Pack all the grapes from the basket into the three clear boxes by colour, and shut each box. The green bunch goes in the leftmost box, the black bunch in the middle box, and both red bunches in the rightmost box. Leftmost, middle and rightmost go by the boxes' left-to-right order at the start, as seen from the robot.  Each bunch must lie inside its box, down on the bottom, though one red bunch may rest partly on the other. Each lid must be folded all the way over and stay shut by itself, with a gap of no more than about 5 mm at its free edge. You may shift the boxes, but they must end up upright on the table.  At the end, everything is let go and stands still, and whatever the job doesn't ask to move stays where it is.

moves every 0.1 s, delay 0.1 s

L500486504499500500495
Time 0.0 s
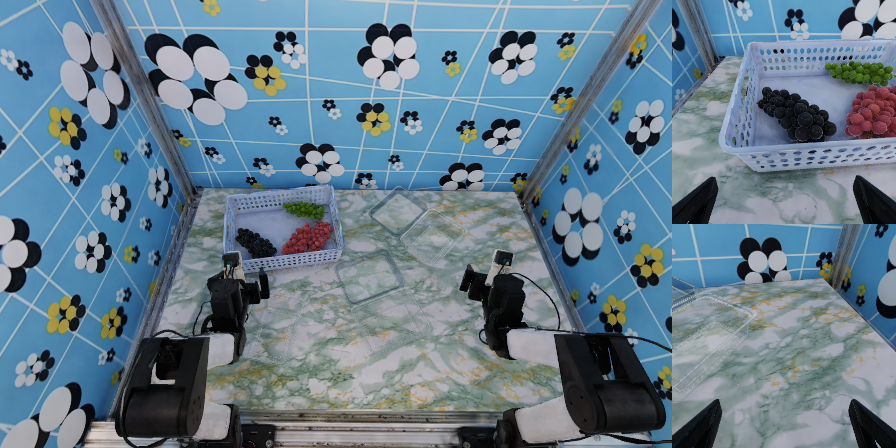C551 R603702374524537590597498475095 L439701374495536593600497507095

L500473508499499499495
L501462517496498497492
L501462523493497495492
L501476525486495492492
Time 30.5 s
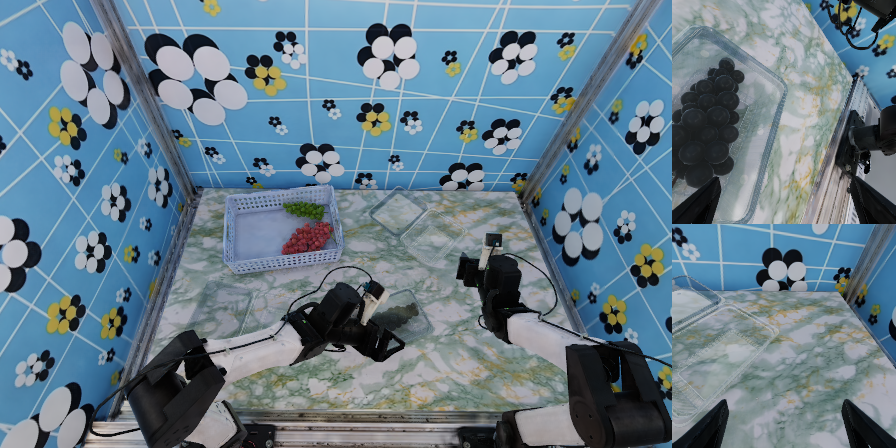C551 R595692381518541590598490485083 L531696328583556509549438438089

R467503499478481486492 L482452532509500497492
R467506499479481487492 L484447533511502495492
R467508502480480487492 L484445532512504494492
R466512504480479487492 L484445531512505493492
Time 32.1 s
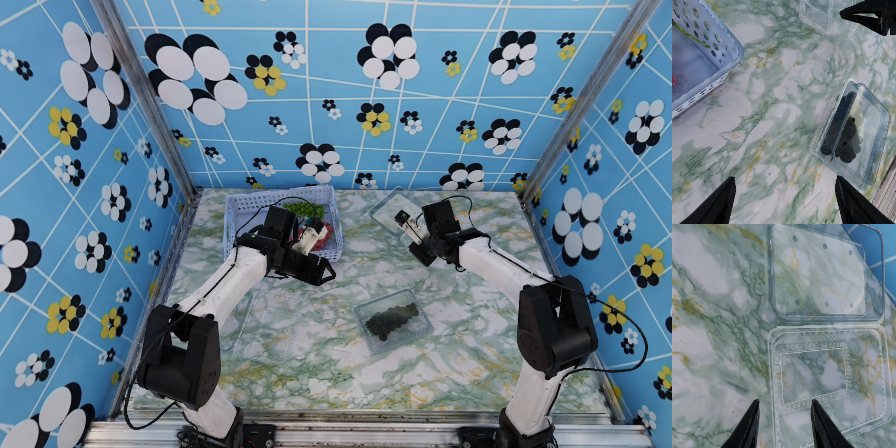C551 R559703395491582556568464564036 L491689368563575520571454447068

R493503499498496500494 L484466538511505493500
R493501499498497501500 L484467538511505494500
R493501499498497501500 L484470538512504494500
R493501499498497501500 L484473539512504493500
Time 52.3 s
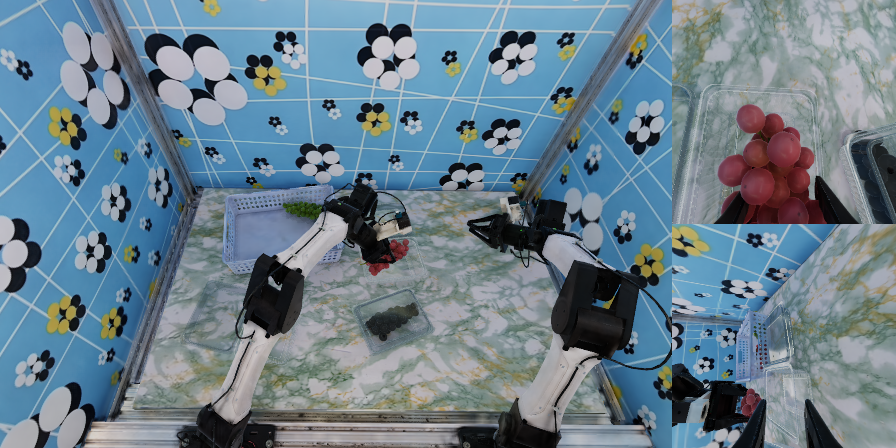C551 R593689402426538556544590497029 L540698383569573495512482402039

L504508498502501502500
L503505498502501502500
L503503499
L502501499
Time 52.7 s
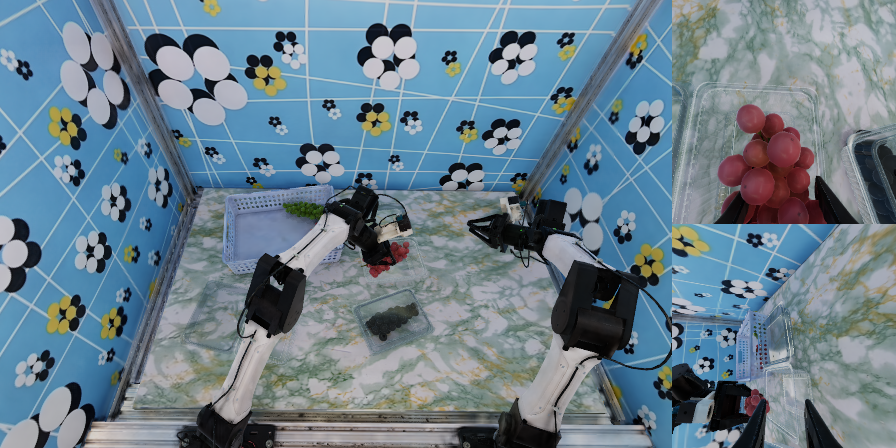C551 R593689402426538556544590497029 L540700383568573494511482402039

L502501500
L502501500
hold
hold
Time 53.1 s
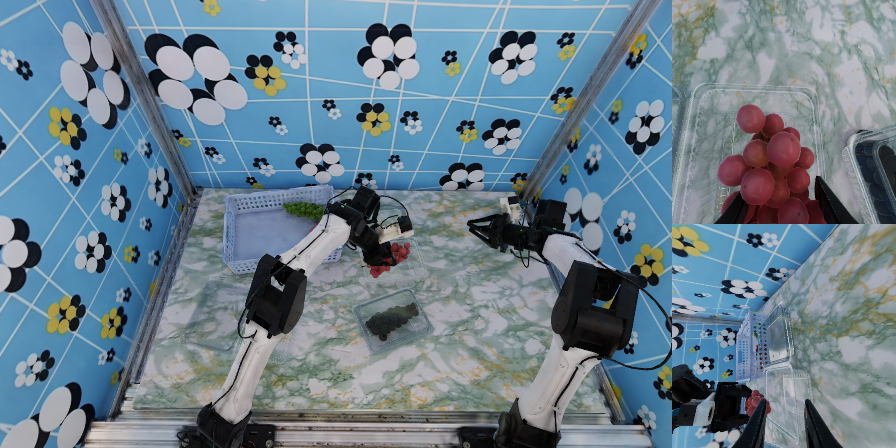C551 R593689402426538556544590497029 L541701382567574495511483402039

hold
hold
hold
L502508500
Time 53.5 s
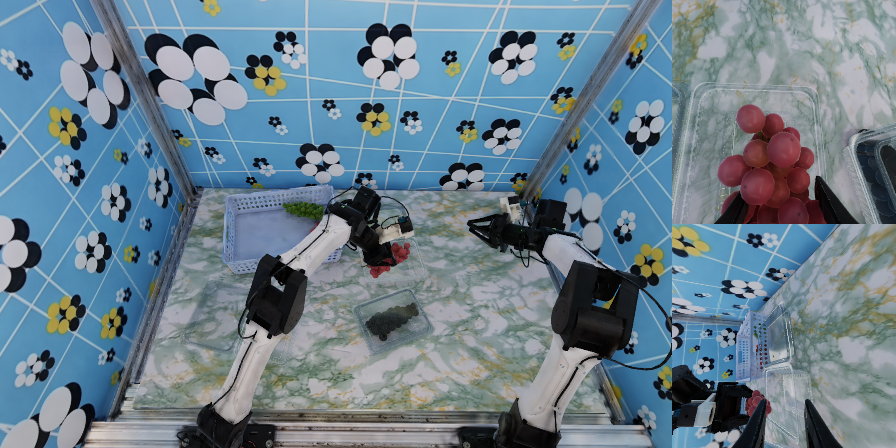C551 R593689402426538556544590498029 L540701382567574495511484402039

L503519500500501501500
L505526499
L506530498
L506527497
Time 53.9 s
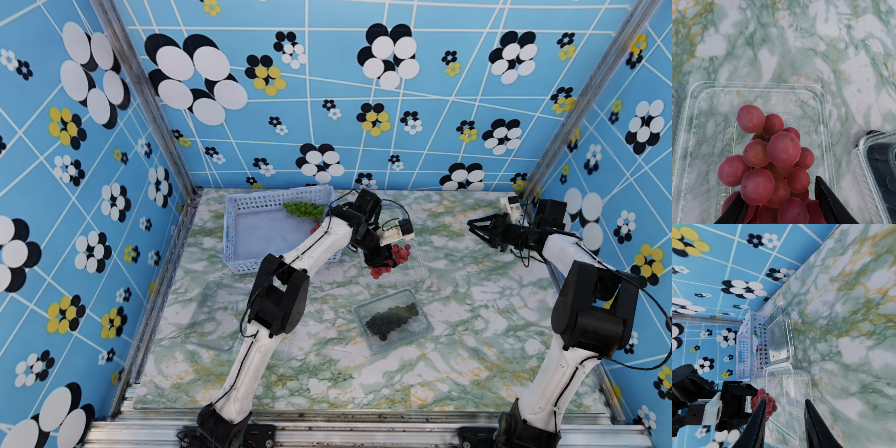C551 R593689402426538556544590498029 L541705383567574495511485402039

L505517498
L504512499
L504510500
L503512499
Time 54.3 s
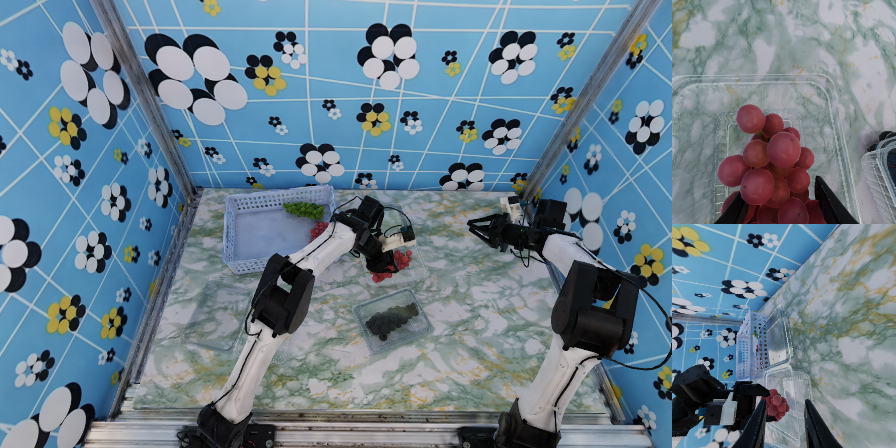C551 R593689402426538556544590498029 L543710383566575495510485402039

L503514498
L503515497
L502513497
L502511497498499500514
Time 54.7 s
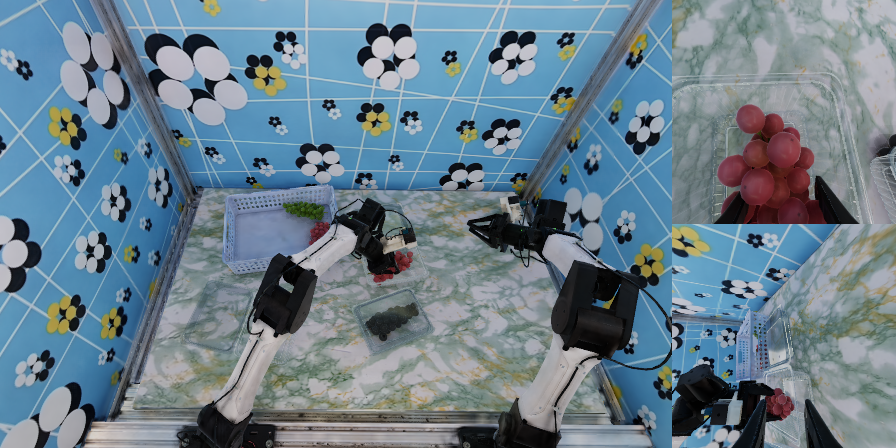C551 R593689402426538556544590498029 L544713383566575495509486401039

L501510497498499500512
L501508497498499501507
L500507497497499501500
L499507496497499501500
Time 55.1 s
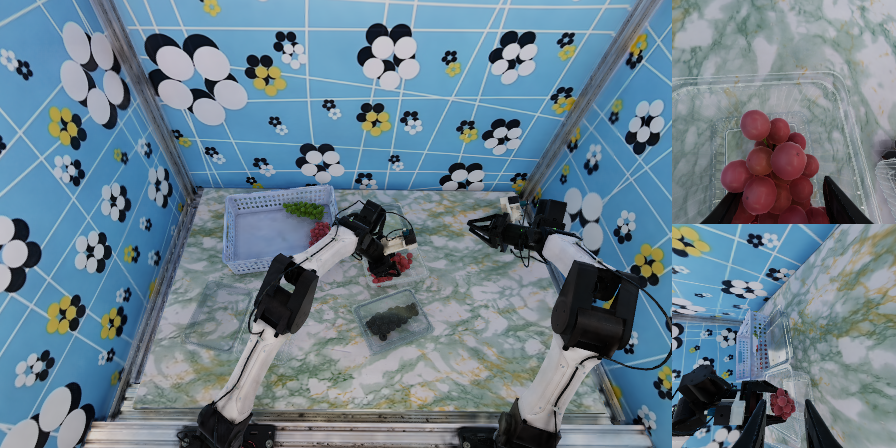C551 R593689402426538556544590498029 L545714383567574496509487401051

L499506497497498501500
L499504497497498501500
L499504497497499501500
L499504497
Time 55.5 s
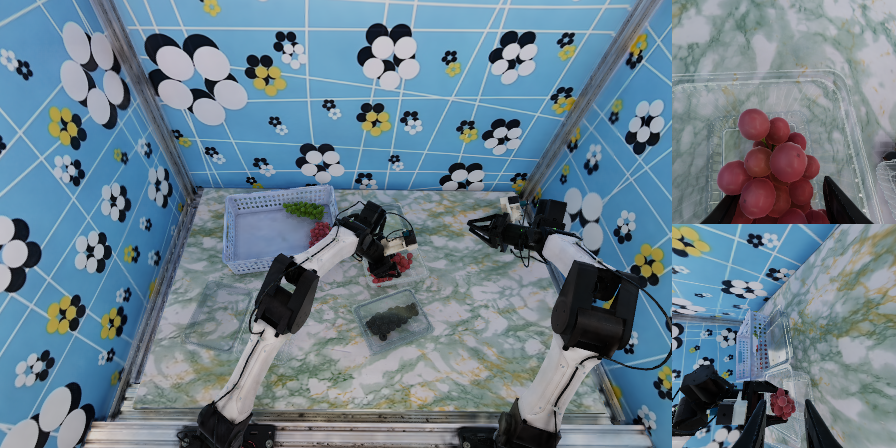C551 R593689402426538556544590498029 L545714383567574496510485402051

L499504497
L499503497
L499502498
L499502498
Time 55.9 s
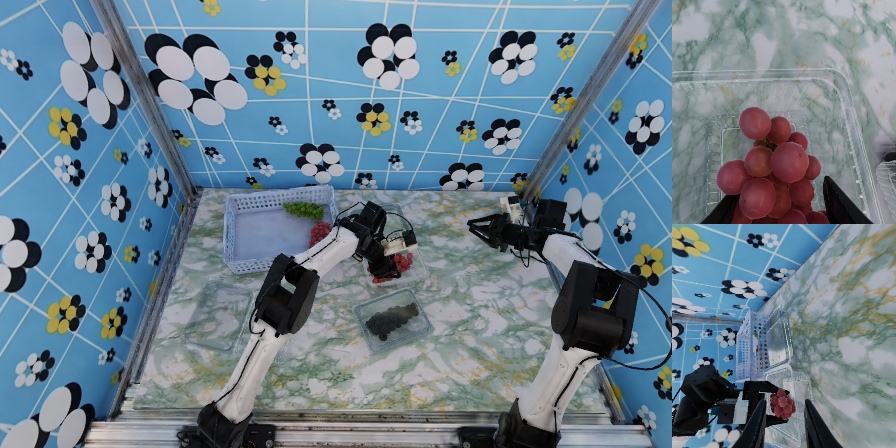C551 R593689402426538556544590498029 L545715383566575495510485402051

L499501499
hold
hold
L500498501
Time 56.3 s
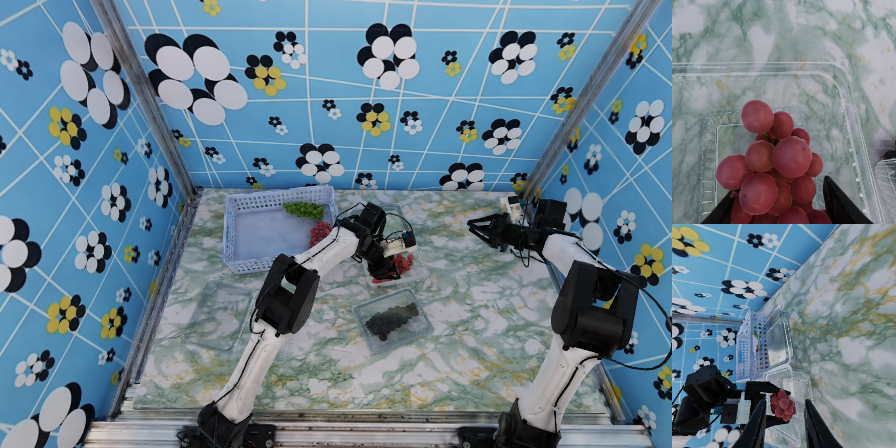C551 R593689402426538556544590498029 L545716382566575494510483402051

L501498501
L501498501
L501498501
L501498501
L496485502
L491472502
L486459503501499499500
L483450502502499499500
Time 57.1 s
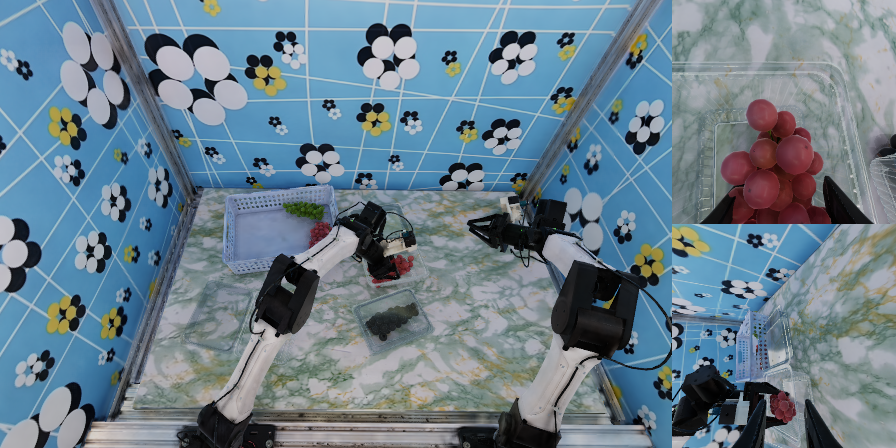C551 R593689402426538556545590498029 L544714381564576493510482402051

L477443507503495499522
L474435511504493499522
L472434515506489500512
L470438517505487502500
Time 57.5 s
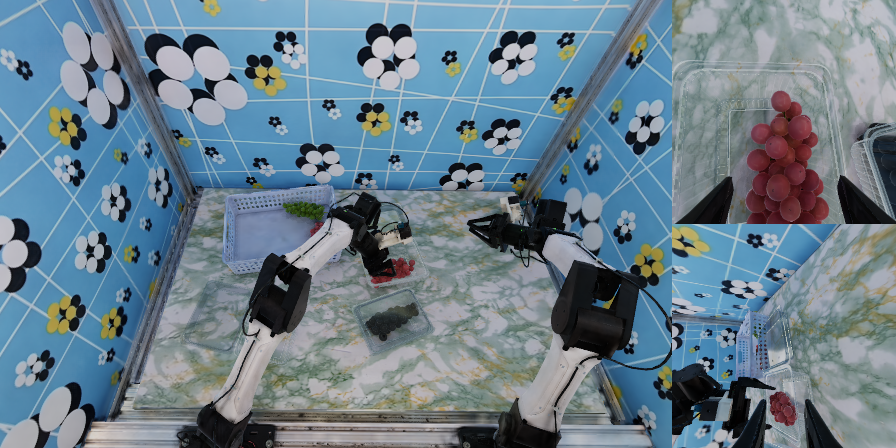C551 R593689402426538556545590498029 L538704383564577495515481403072

L466446516504483504500
L462451518503481505500
L457458518502478506500
L454462520502476506500
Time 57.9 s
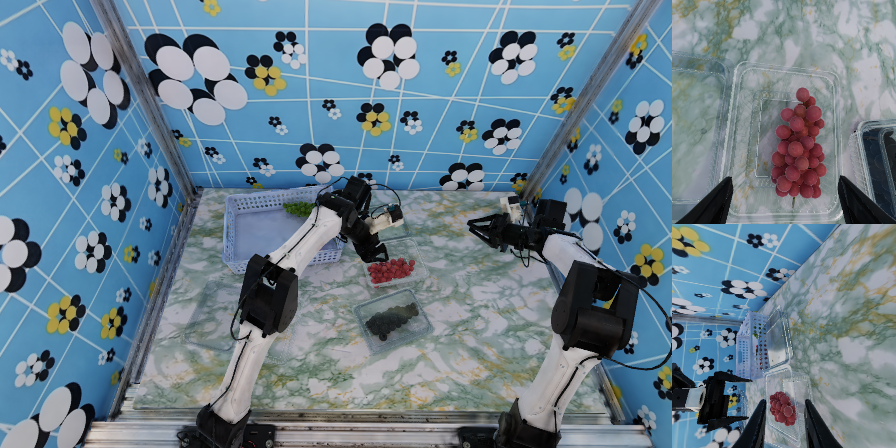C551 R593689402426538556545590498029 L530694388560580505530483406072

L453468522503475507500
L452473522502474507500
L451479522502473508500
L449483522501472508500
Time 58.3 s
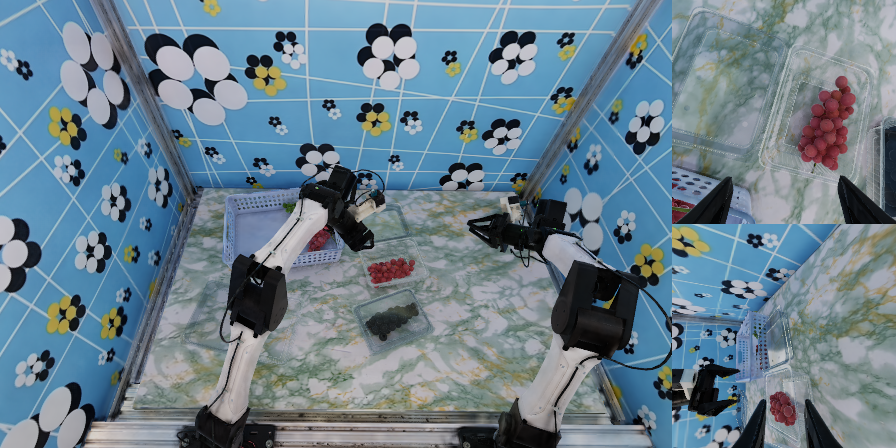C551 R593689402426538556545590498029 L518690395552584517552485416072

L449485522502472508500
L449487521502472507500
L451492520502473507500
L454496520502474507500
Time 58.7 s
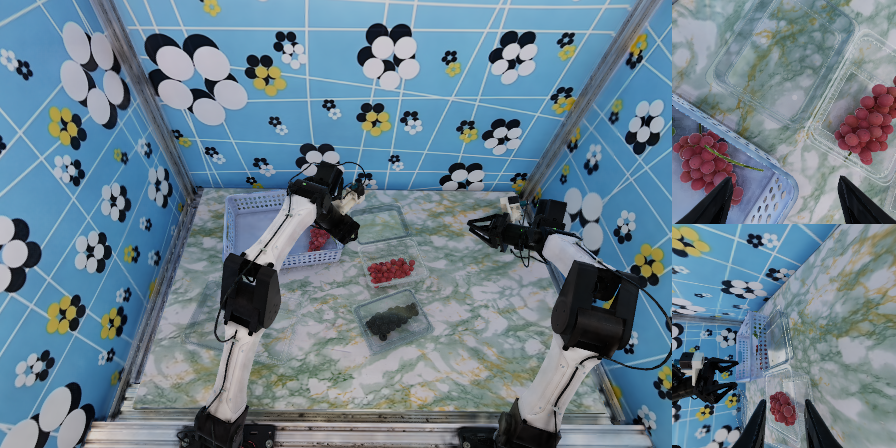C551 R593689402426538556545590498029 L505693401539588526572488431072

L457502520503476507500
L461506519503478506500
L469505515503483505500
L474504515504486504500
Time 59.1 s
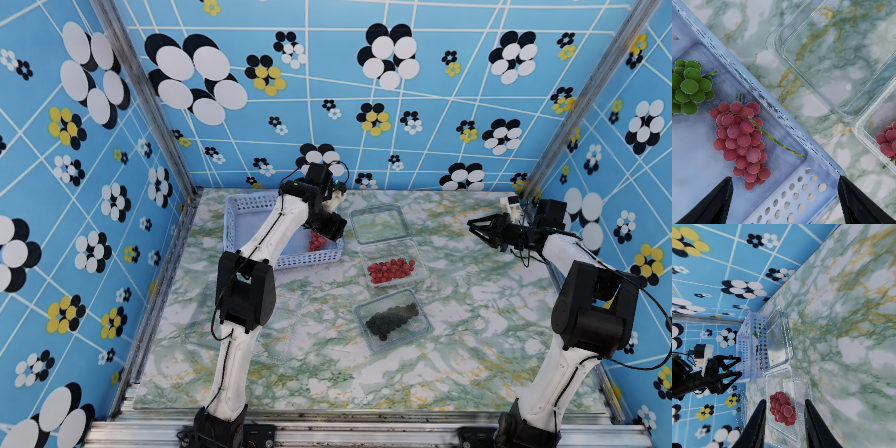C551 R593689402426538556545590498029 L496697404529591530583491445072

L477505515504487504500
L478508514503488503500
L479509513503489503500
L482508511503492503500
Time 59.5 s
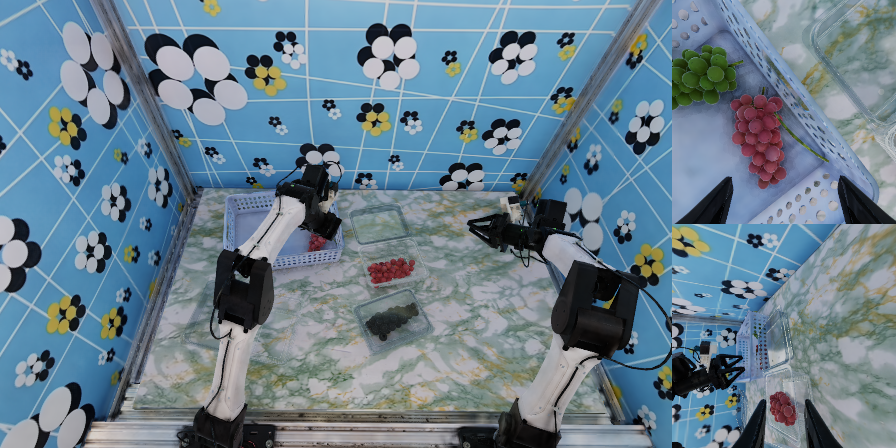C551 R593689402426538556545590498029 L492699407524591533588494453072

L486509510502493503500
L489508510502495502500
L490509510502495502500
L490509510502495502500
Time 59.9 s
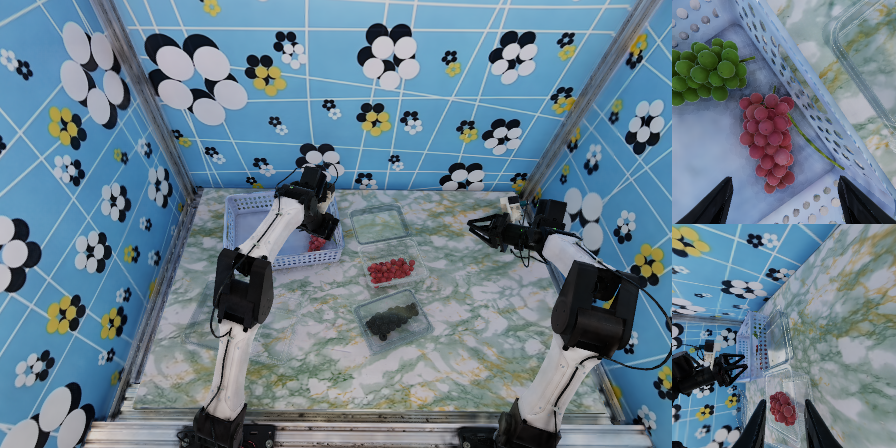C551 R593689402426538556545590498029 L490702408522592534590495456072

L490509511503495502500
L489509510502495502500
L489507509502496502500
L489505507502496502500
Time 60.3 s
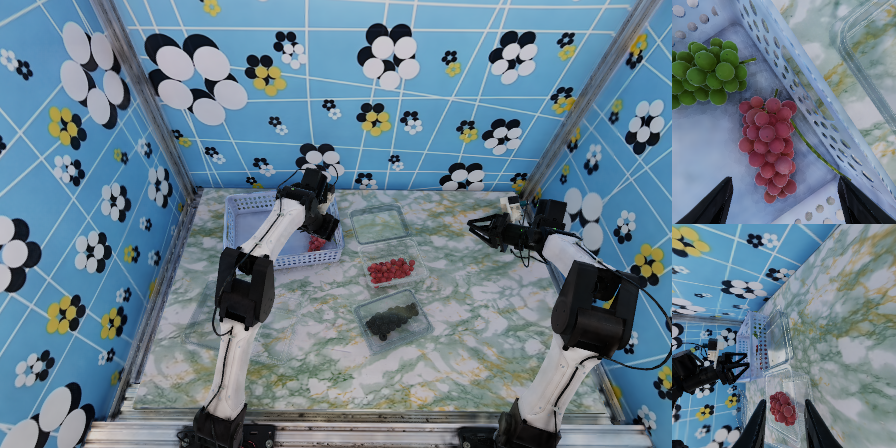C551 R593689402426538556545590498029 L490704409522591534590495458072

L489502507502496502500
L490500506502496502500
L490500506502497502500
L490500506502497502500
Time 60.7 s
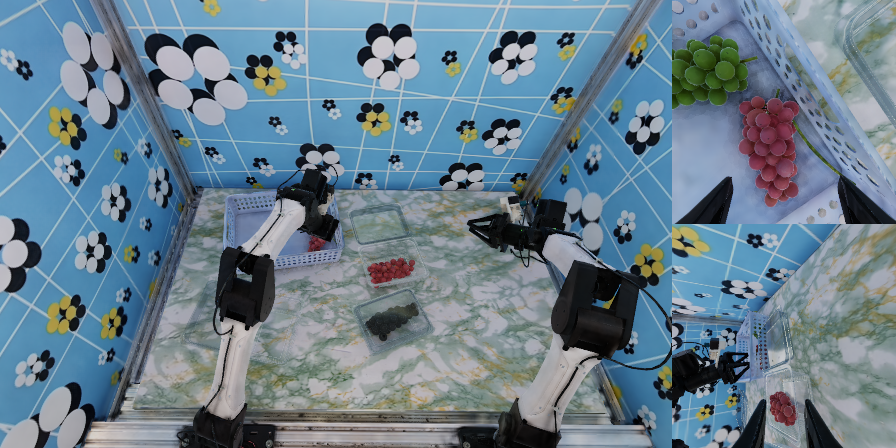C551 R593689402426538556545590498029 L490705410521591535591495458072

L491501505502497502500
L494501503
L498501501
hold
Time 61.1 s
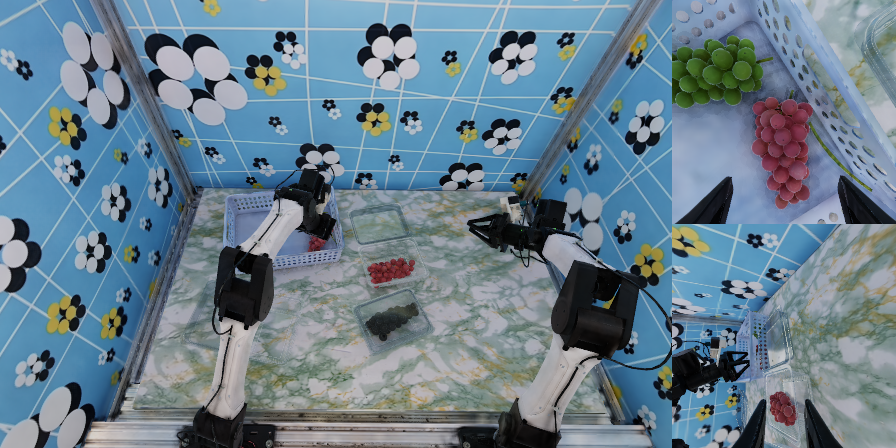C551 R593689402426538556545590498029 L487705411518591536592497461072

L501498500
L502498499
L502498499
L501498499
L501499499
L501498499
L502498499
L501498500
L501498500
L502507500500495499500
L505516500500490499500
L505525504500490499500
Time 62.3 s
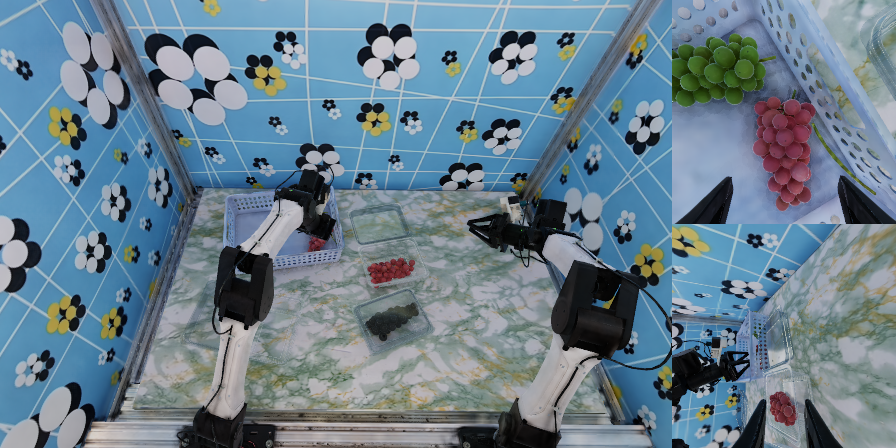C551 R593689402426538556545590498029 L487708411517592536593497464072

L506528510501493500500
L507527514502496500500
L505530513
L504526511
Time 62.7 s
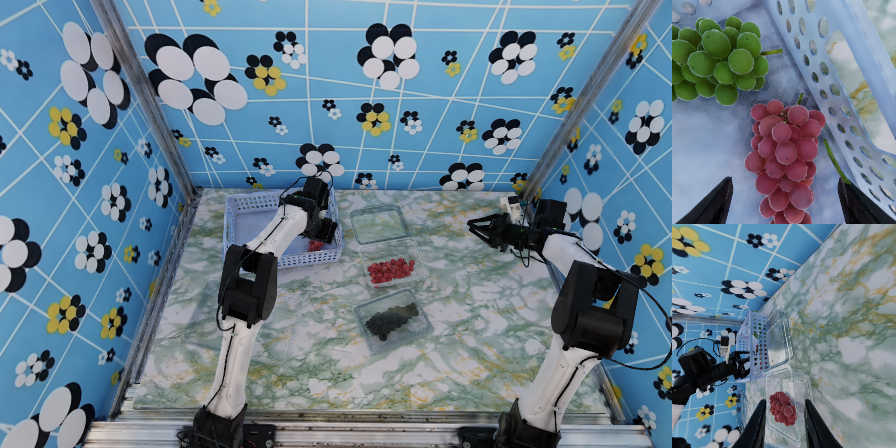C551 R593689402426538556545590498029 L488715413515592537595497470072

L504519511
L504511510
L504505508
L503502507502500500495
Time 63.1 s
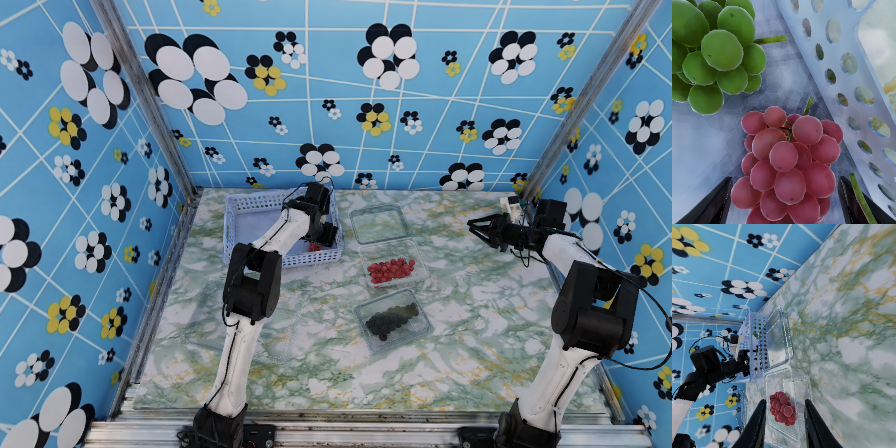C551 R593689402426538556545590498029 L488720414515592537595497470072

L503501506502500500495
L503502506501500500492
L503502505501500500492
L502502504500500500492
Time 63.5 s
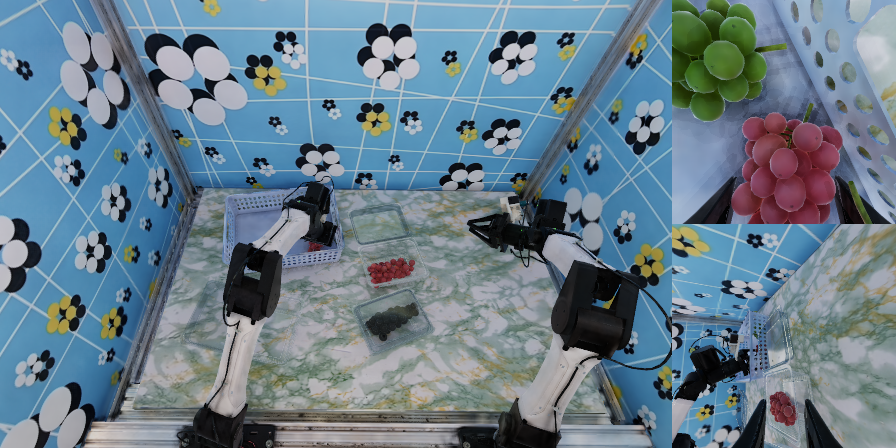C551 R593689402426538556545590498029 L488719415515591539595497470062

L501503501500500500492
L501503501500500500492
L501504500499500500492
L501504500499500500492
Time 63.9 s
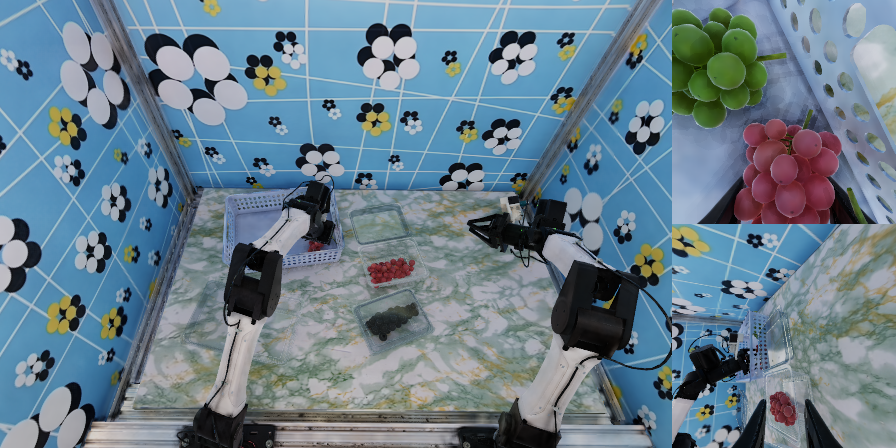C551 R593689402426538556545590498029 L489719416515591539595497470051

L501503500499500500492
L500497496499500501492
L499491494499500501492
L498478492499500500492
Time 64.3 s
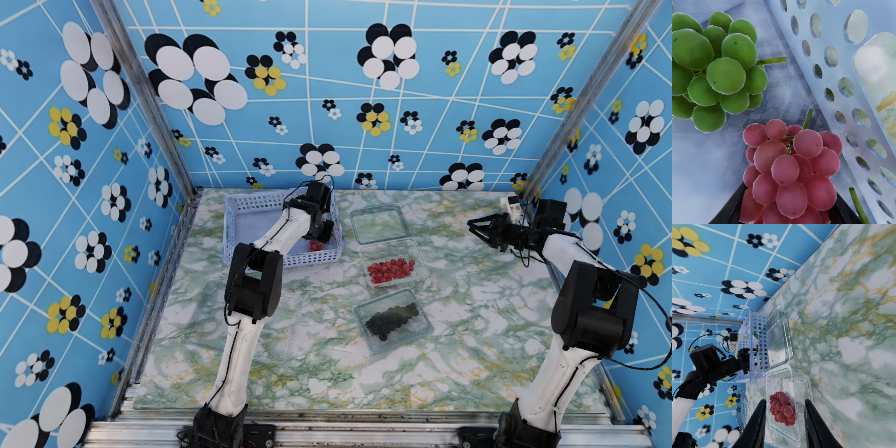C551 R593689402426538556545590498029 L489719416515591539596497471043

L497465490499500500495
L497452488500500500495
L497440489502500499506
L499429493506501498500
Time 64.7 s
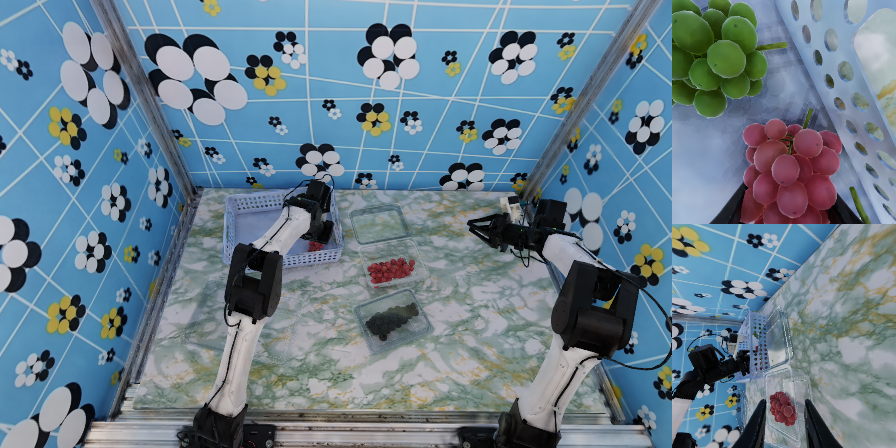C551 R593689402426538556545590498029 L488716413513593535596497471043

L500423496509501497500
L502426497510502497500
L503432495509503497500
L510442492509507498500
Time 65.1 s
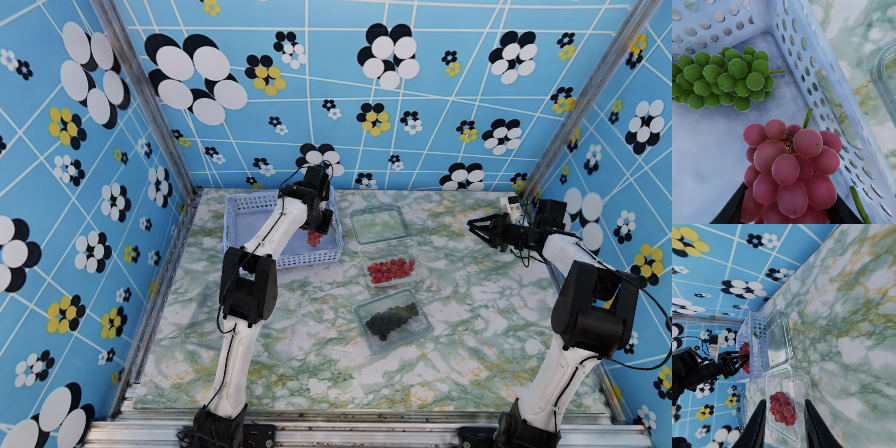C551 R593689402426538556545590498029 L488701414515590541595497470043

L517448489508512499500
L527455486508519501500
L535459484509524502500
L538464482509527503500
